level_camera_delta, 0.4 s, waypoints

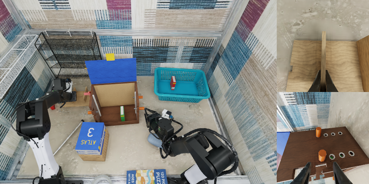R 45 749 460, -47 17 87, 1 98 -18, 40. L -443 840 639, -4 81 59, 100 1 5, 6. Camera 876, 0 78 63, 100 0 0

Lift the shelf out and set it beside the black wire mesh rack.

R500500500500499500501 L504499508504504499494
